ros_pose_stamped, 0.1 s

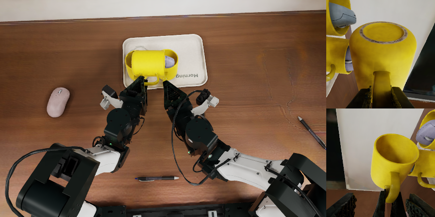R 337 7 208, 92 38 -8, -2 -18 -98, 49. L 386 87 178, 95 -31 -7, 8 3 100, 14. Camera 24 31 907, 35 -1 -94, -3 -100 -1
right_pose: {position: {x: 0.3374, y: 0.0072, z: 0.2078}, orientation: {x: -0.642, y: 0.360, z: -0.419, w: 0.531}}
right_gripper: {position: 0.0491}
left_pose: {position: {x: 0.3862, y: 0.0867, z: 0.1783}, orientation: {x: 0.578, y: 0.446, z: 0.385, w: 0.564}}
left_gripper: {position: 0.0141}

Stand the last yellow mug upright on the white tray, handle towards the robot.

right_pose: {position: {x: 0.3436, y: 0.0151, z: 0.2205}, orientation: {x: -0.633, y: 0.358, z: -0.418, w: 0.544}}
right_gripper: {position: 0.0479}
left_pose: {position: {x: 0.3971, y: 0.0799, z: 0.2116}, orientation: {x: 0.534, y: 0.448, z: 0.400, w: 0.595}}
left_gripper: {position: 0.0000}
